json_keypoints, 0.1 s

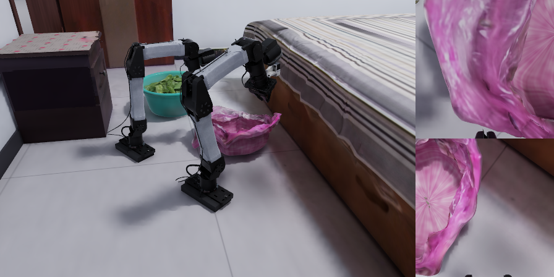R 272 -272 324, 48 1 -88, 0 -100 -1, 23. L 287 90 218, 12 -11 -99, 11 -99 12, 4. Camera -697 -878 797, 63 59 -50, 68 -73 0
{"right": {"points": [214.1, -273.3, 429.5, 271.5, -250.2, 324.4, 271.6, -293.5, 323.9]}, "left": {"points": [272.4, 103.6, 336.3, 288.6, 78.6, 219.5, 286.0, 101.9, 216.5]}}

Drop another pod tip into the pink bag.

{"right": {"points": [213.8, -273.1, 429.6, 271.3, -249.8, 324.6, 271.4, -293.4, 324.0]}, "left": {"points": [295.5, 68.2, 331.4, 312.5, 44.1, 214.6, 309.9, 65.1, 211.9]}}
